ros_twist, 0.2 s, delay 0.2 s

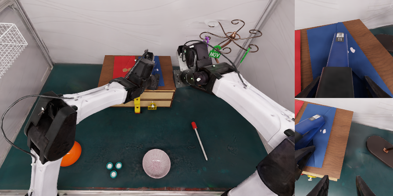R 450 -157 222, 69 11 -71, 22 -97 7, 43. L 509 -30 166, 82 -27 -51, -31 -95 1, 65. Camera -20 -4 688, 61 -3 -79, 0 -100 3

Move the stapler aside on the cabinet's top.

right_twist: {linear: {x: 0.000, y: 0.000, z: 0.000}, angular: {x: 0.00, y: 0.00, z: 0.00}}
right_gripper: {position: 0.044}
left_twist: {linear: {x: 0.001, y: -0.002, z: 0.001}, angular: {x: 0.00, y: 0.00, z: 0.00}}
left_gripper: {position: 0.066}
